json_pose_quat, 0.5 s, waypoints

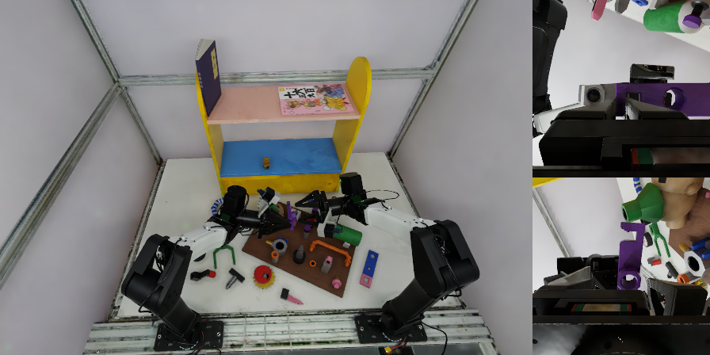R 311 -54 189, -3 98 -20, -32 -20 -93, 65. L 265 -4 196, -10 -98 -15, 93 -4 -37, 10. Camera -118 62 877, 65 -1 -76, -3 -100 -2
{"right": {"position": [0.311, -0.054, 0.189], "rotation": [0.621, -0.767, 0.117, 0.112], "gripper": 0.065}, "left": {"position": [0.265, -0.004, 0.196], "rotation": [0.334, 0.456, 0.608, -0.558], "gripper": 0.010}}

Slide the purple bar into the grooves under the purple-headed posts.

{"right": {"position": [0.299, -0.039, 0.170], "rotation": [0.615, -0.761, 0.136, 0.156]}, "left": {"position": [0.266, -0.004, 0.196], "gripper": 0.000}}
